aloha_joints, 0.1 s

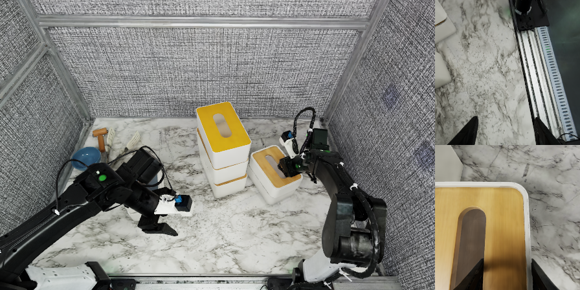R joints -7 91 64 -32 -20 -27, 393 -302 122, 52 26 -81, 42 -91 -2, 49. L joints -43 71 73 -69 31 51, 131 62 231, -12 -60 -79, -98 18 1, 60. Camera -137 -43 881, 63 -1 -77, 0 -100 1
[-0.747, 1.243, 1.266, -1.199, 0.545, 0.887, 0.64, -0.127, 1.585, 1.109, -0.555, -0.341, -0.472, 0.52]

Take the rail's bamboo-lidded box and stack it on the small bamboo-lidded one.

[-0.745, 1.242, 1.265, -1.201, 0.541, 0.887, 0.64, -0.119, 1.604, 1.092, -0.498, -0.337, -0.466, 0.30]
